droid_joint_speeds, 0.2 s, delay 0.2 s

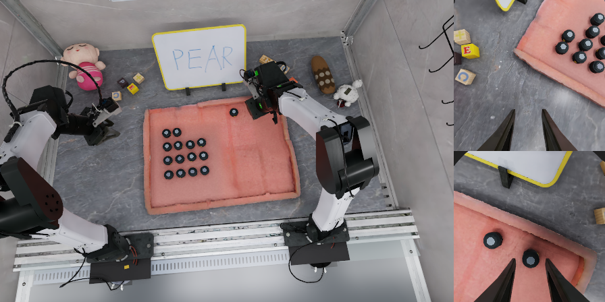R joints 17 113 77 -31 -4 -8, 428 -158 47, 36 18 -92, 43 -90 -1, 46. L joints 15 104 74 -51 28 72, 367 318 79, 23 -44 -87, -86 -50 2, 42. Camera 26 -27 827, 30 -2 -95, -8 -100 0

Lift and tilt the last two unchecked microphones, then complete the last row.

[0.00, 0.09, -0.12, 0.20, 0.00, 0.00, 0.49, 0.00, 0.00, 0.00, 0.00, 0.00, 0.00, 0.54]
